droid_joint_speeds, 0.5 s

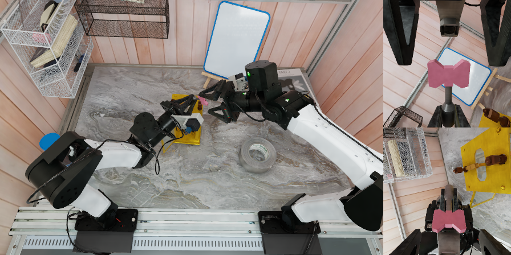R joints 34 77 71 -28 -27 73, 285 -16 299, 35 80 -49, -21 -45 -87, 64. L joints -37 86 29 69 7 59, 323 30 267, 69 -69 20, -22 -47 -86, 13. Camera -151 41 839, 54 -2 -84, 1 -100 2

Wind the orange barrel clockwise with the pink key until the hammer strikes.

[0.02, 0.03, 0.00, 0.04, 0.02, 0.01, 0.31, 0.00, 0.00, 0.00, 0.00, 0.00, 0.00, 1.00]
